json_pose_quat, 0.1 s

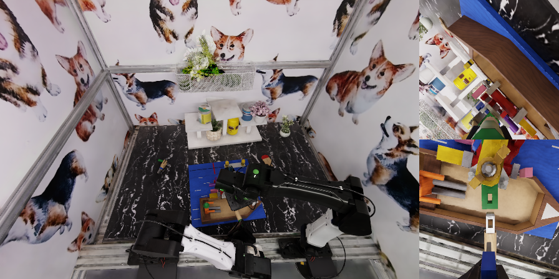R 135 -30 186, 21 6 -97, 32 -95 1, 10. L 77 -47 98, 84 -24 -49, -22 67 -71, 17. Camera -145 74 863, 66 -1 -75, -3 -100 -2
{"right": {"position": [0.135, -0.030, 0.186], "rotation": [0.015, -0.980, -0.163, -0.112], "gripper": 0.010}, "left": {"position": [0.077, -0.047, 0.098], "rotation": [0.415, -0.284, 0.814, -0.292], "gripper": 0.017}}

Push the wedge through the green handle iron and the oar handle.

{"right": {"gripper": 0.000}, "left": {"position": [0.078, -0.046, 0.101], "rotation": [0.410, -0.289, 0.813, -0.295], "gripper": 0.000}}
